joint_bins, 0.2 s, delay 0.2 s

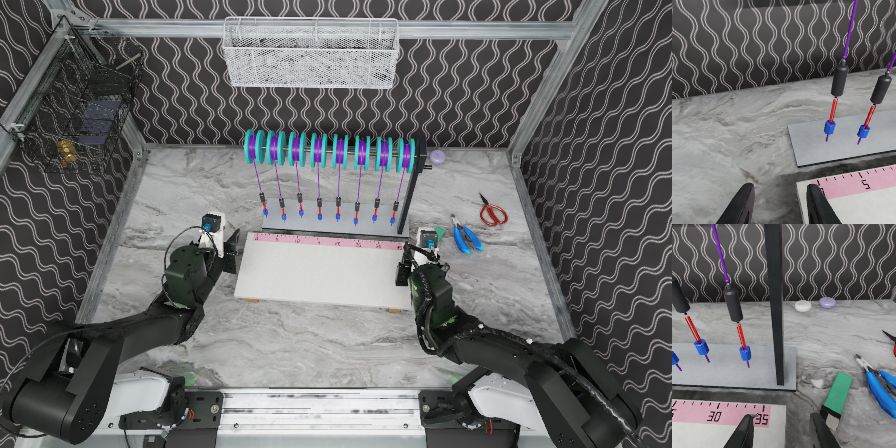R joints 33 66 14 35 31 11, 315 -207 141, 97 0 -26, -1 -100 -2, 33. L joints -17 73 15 45 -3 2, 350 211 147, 95 -21 -24, -23 -97 -5, 33. Camera -138 -21 921, 55 -1 -83, 0 -100 1

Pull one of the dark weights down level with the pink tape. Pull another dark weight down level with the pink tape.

153 163 161 122 150 137 91 104 137 137 127 100 119 91
